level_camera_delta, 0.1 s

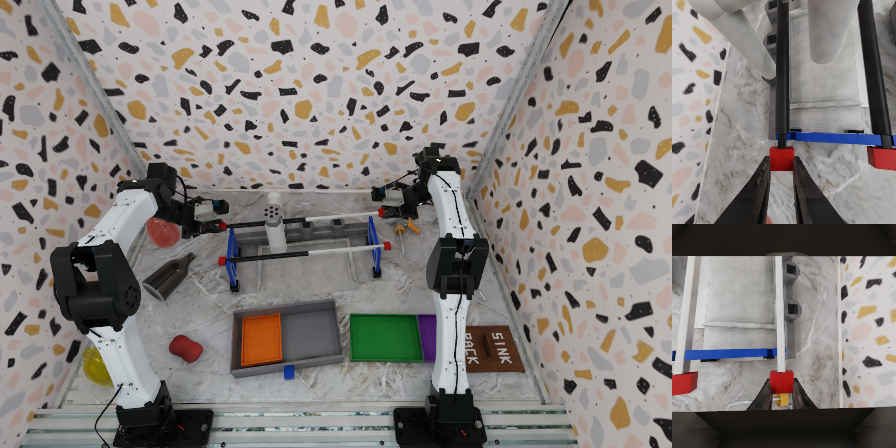R 153 714 645, -58 79 18, -11 -29 95, 22. L -314 708 583, 54 79 31, 12 29 -95, 22. Camera 873, 1 77 64, 100 -1 0

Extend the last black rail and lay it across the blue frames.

R507505500499500501478 L496506500499500501479
